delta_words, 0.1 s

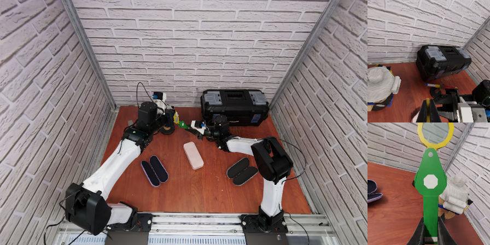R 32 713 533, -95 13 29, 23 -38 90, 16. L -42 569 518, 50 32 81, 85 -37 -38, 3. Camera 900, 1 78 62, 100 -2 0

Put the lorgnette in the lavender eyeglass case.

R right 2 down 1 away 1 cw 1 close 15 L right 9 down 17 near 5 tipnear 16 cw 8 tipleft 8 close 3
